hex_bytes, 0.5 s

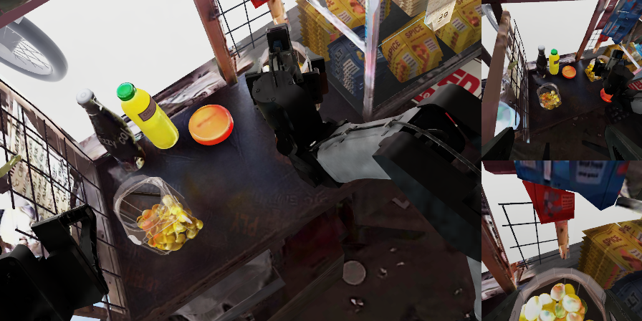R -53 613 479, -8 22 97, 100 -3 8, 78. L -240 319 102, -10 62 78, 97 -11 21, 92. Camera 744, -19 88 43, 98 21 0

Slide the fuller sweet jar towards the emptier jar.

7EE66650D9F17EC78D986800800800800800800000
